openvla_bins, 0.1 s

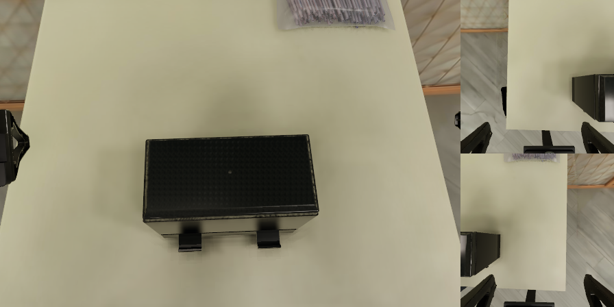R 290 -36 401, -6 -12 99, 100 -4 6, 93. L -258 -9 384, -4 -8 100, 100 -4 4, 93. Camera 670, 2 -37 -93

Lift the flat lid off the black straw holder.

121 130 132 134 123 108 146 134 129 132 133 133 149 146
